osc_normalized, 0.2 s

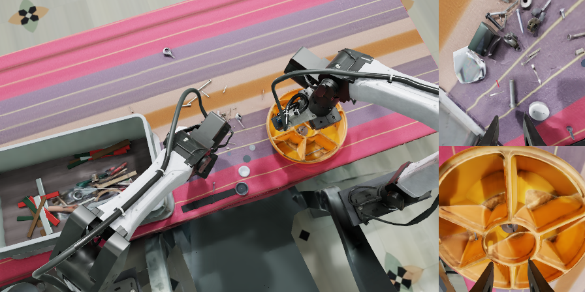R 246 -255 92, -2 -2 -100, 100 4 -2, 35. L 261 59 43, 22 0 -98, -72 -68 -16, 25. Camera 56 60 908, 24 -9 -97, -34 -94 0

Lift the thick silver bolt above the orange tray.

[0.001, -0.001, 0.028, 0.000, 0.000, 0.000, 0.25, 0.000, 0.000, 0.000, 0.000, 0.000, 0.000, 0.47]
